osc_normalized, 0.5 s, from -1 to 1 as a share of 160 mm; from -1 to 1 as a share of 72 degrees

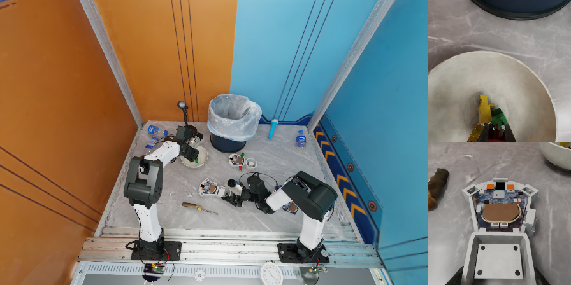R 252 14 18, 25 86 -44, 96 -29 -1, 54. L 444 175 74, 40 -34 -85, -62 -79 3, 13. Camera -119 75 865, 64 0 -77, 1 -100 1

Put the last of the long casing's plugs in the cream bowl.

[0.000, 0.000, 0.000, 0.000, 0.000, 0.000, 0.73, 0.076, 0.125, -0.044, -0.032, -0.035, -0.005, 1.00]
